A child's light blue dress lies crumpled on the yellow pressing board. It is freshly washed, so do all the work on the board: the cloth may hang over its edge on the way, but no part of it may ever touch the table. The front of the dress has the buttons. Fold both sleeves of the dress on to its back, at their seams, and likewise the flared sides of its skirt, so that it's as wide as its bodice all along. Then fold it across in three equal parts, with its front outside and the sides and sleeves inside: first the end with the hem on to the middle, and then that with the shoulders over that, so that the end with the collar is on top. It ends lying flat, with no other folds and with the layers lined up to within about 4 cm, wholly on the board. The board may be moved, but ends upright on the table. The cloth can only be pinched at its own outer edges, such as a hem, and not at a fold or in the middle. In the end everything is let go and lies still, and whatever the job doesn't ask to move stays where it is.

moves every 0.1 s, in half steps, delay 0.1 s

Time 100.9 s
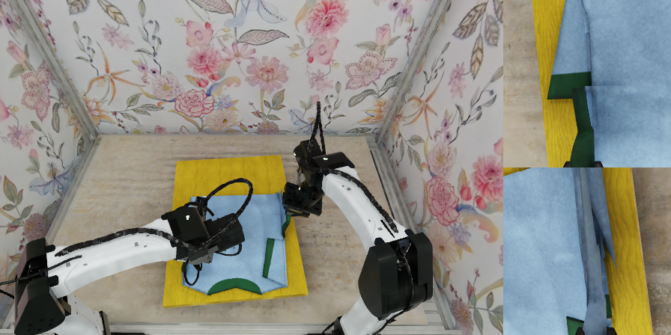C549 R527679366469594512594532488012 L462678343473584547594533496012

R514514493514470533500 L515530496502486526500
R511512495517474531500 L512530496503488524500
R502504497515480525514 L501522496502490518514
R493498496513486516513 L493514496500494514512
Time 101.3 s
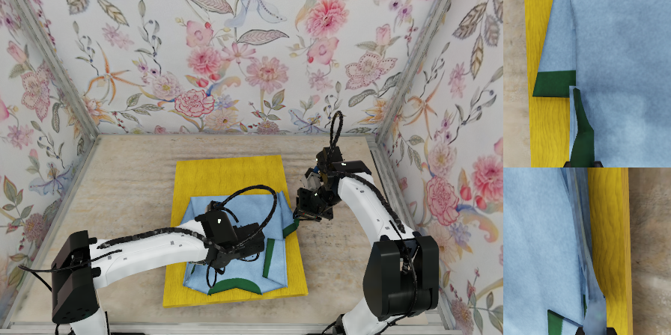C549 R531683365455589511589545499014 L466681343463580547591541501014

R489492498509490511508 L488508497499494512507
R492494494506494509500 L489508498499496509500
R494498491503496507500 L489512498498498511500
R496498492 L489514495498498511500
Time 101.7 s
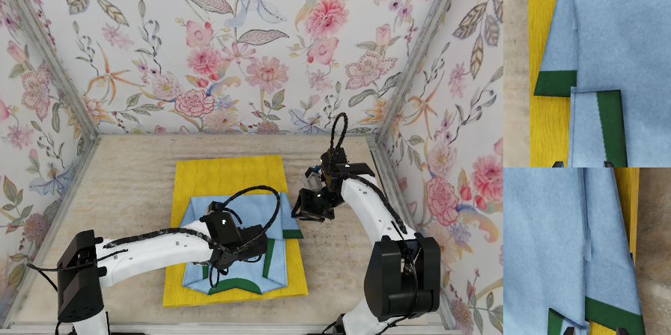C549 R531682366451586512587549504024 L466681343461579547591542503023

R514504493 L509518497498498511500
R537510496 L531522497498498506500
R538496497500500500514 L536502498502502497513
R527480492500498500514 L527478496508502488513
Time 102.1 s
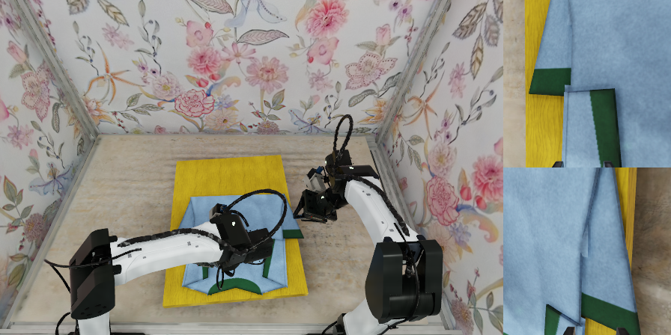C549 R534682366450585514586550505027 L468684343457578546588546503026

R505476479503484499518 L512468493503514485519
R494474474506474502512 L506468492500524483512
R488478465512464501511 L499474487494538481512
R483482462512458501506 L498484482490548483506
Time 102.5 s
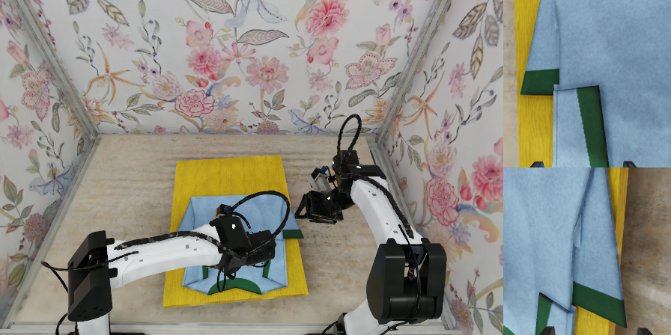C549 R535681364449585512586550512050 L470682342464579550590543498048

R480482458513454502500 L504490481486552485500
R477486453512452501500 L512494479481556485500
R476486450512450501500 L517496478481558485500
R476488447512450501500 L516498477480558484500
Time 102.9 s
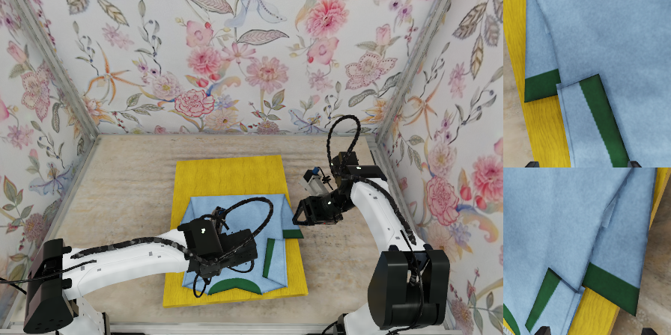C549 R533678359447584508581548535054 L468679339479583552589538476052

R478490444511450502500 L516496477480558484500
R479494445509450501500 L515496479481558482500
R481498443507450500495 L515498479481560482495
R479500442507450500495 L517498475481560482495
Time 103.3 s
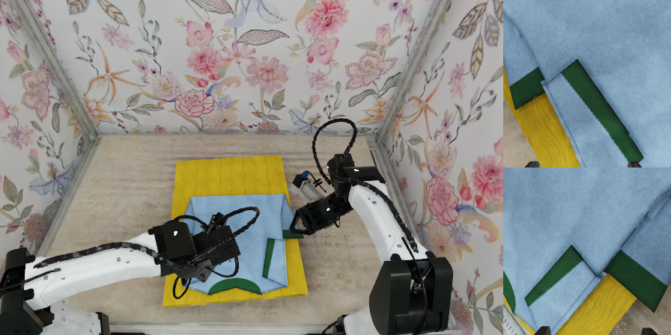C549 R529676353446584503569543558053 L467678336494588547581532451052

R480500440507452500494 L520498475481560482494
R480500440507452500495 L520500475482562480494
R482502442507452500494 L518500474480562479494
R483504443507452500494 L519498472481562478494
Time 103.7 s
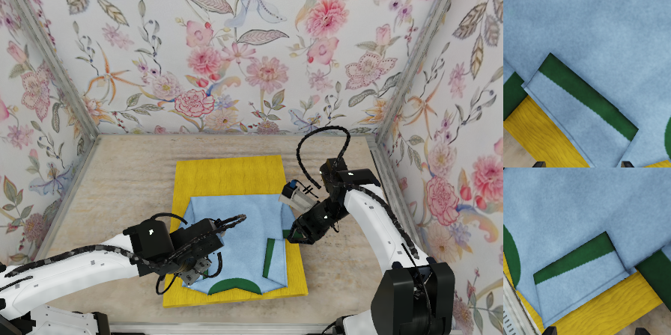C549 R525675347446584496553537576045 L466678332508592538567523429044

R483504443506452499494 L524496472482564476494
R485504444506452499494 L525496471482564476494
R486506442507452497494 L523496470482564476494
R489508442507454497494 L524496468484564474494
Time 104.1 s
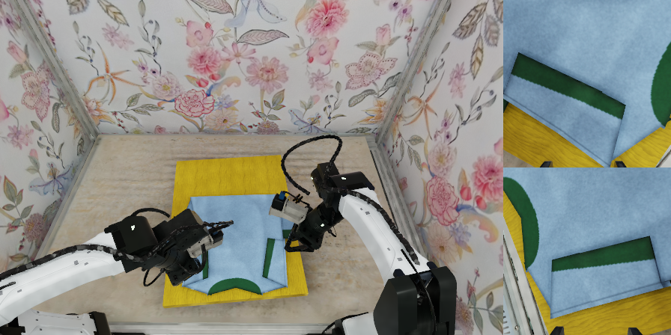C549 R521675340447584490532531589036 L464679329520595526548513414035

R491512443507454497494 L522498467484566474494
R492514444508454496494 L521498466484566474494
R493518447507454493494 L519500465484566474494
R493520447507454493500 L517502461484566474500
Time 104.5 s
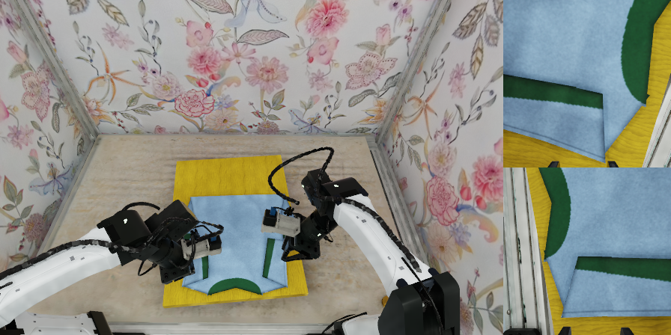C549 R518676333449584484509524597028 L464680326530595511525504403027

R497522452507456493500 L514506461484562474500
R500522457507462493500 L515508464482558476500
R502520465506468492500 L517508468484550477500
R504516476503480492500 L519502472487538479500
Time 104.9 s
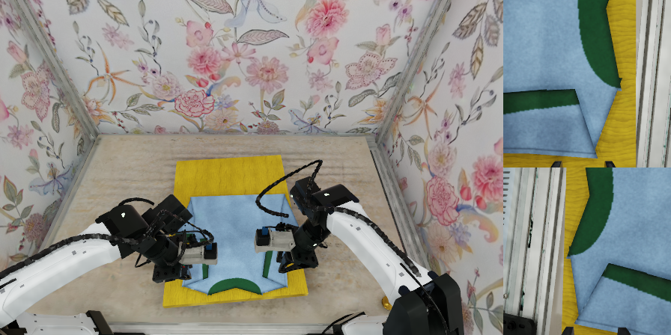C549 R515678326453585478487518597026 L463681323535594496501496400025

R505514482503484492500 L518500474489532480500
R505516482503484492500 L516498477489528480500
R503516478503482492500 L515502479489528480500
R503516478503482492500 L513502480489528480500
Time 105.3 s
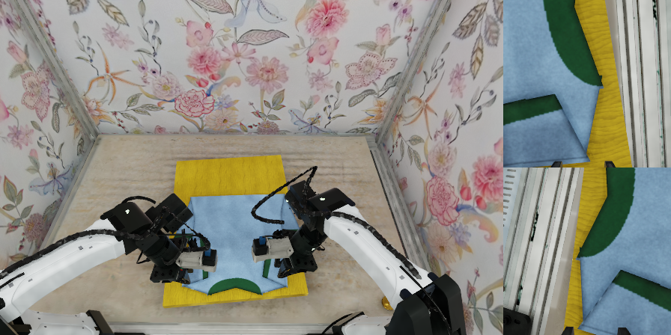C549 R514679324455586476478515596026 L463682321536593488488492401025

R505516479503482492500 L515500479489528480500
R506512485502488494500 L515498481489522480500
R508510488500494493500 L516496484491516482500
R510508492498498492500 L516494487492510483500
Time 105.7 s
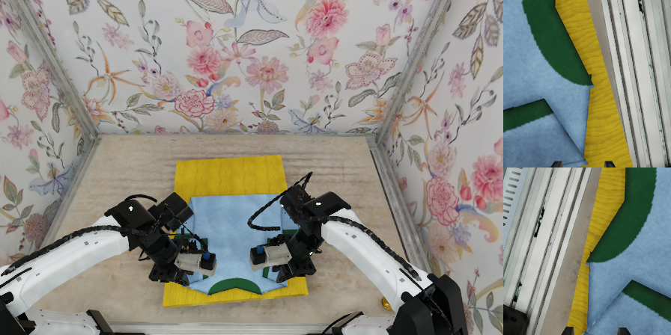C549 R513680321457587475470512595026 L463683320536592482478490403025

R510508492497498491500 L518494488494508484500
R510508492496498492500 L518494488494506484500
R510508492496500492500 L518494488493506486500
R508508491496500492500 L516494491495504487500
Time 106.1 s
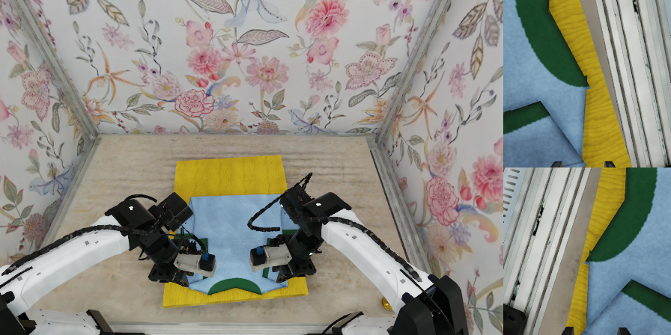C549 R513680322458587476469511595026 L463683319537591481476489404025

R508508491495500494500 L513494495496502488500
R506506492493500496500 L509496497497502491500
R504504493495502497500 L506496499
R502502497 L504494501
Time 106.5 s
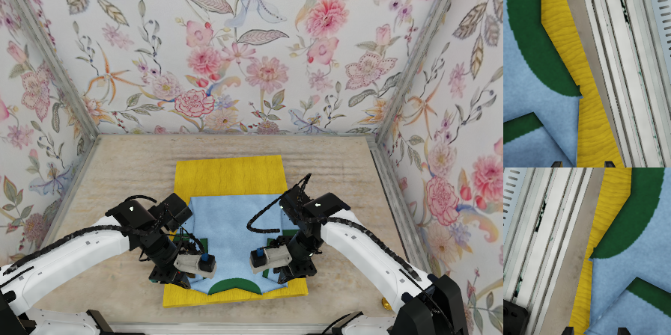C549 R514681321460588475469513594026 L464683318541588477474487404025

hold
hold
hold
hold
R491512499500504500500 L505510503
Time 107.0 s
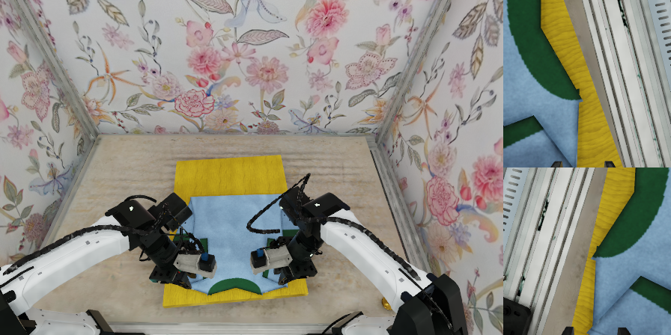C549 R514681320460588474469514594026 L464683317542588477473487404025

R485526497500506500500 L511524505502502501500
R478536497502508501500 L515536506502502501495
R473534504505510503500 L517542504501504503495
R475522512508510506500 L515536503
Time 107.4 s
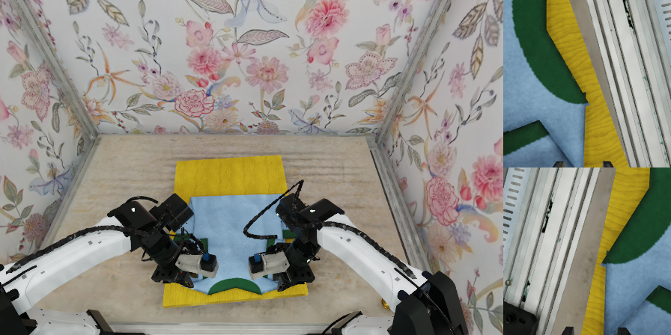C549 R514686318462588472472518594026 L466685318543588478473489404022

R477516516510508507495 L512532503
R479512517510508507495 L508530503
R483508515510506507500 L506528502
R485508514510504507500 L503528499
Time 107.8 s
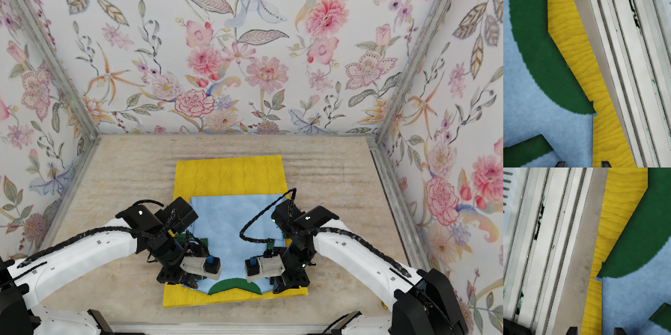C549 R512690317462588473475519595021 L467688319543588478471489405020

R488508514510502507500 L503528499
R488510514510500507500 L499530497
R489512512508500506500 L499532497498500506500
R489506512508498506500 L499526497498500506500
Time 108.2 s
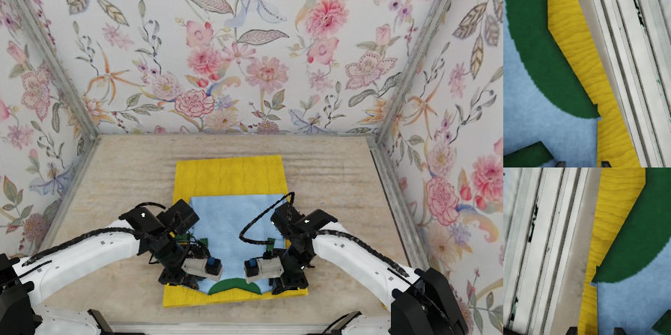C549 R511692318461588474477518596021 L468691319543588478471490405020

R489504512508500506500 L501520498
R492504512508500506495 L499514497498500506495
R492504512508500503495 L498514499498500506495
R493504510508498503494 L498514499498500506494
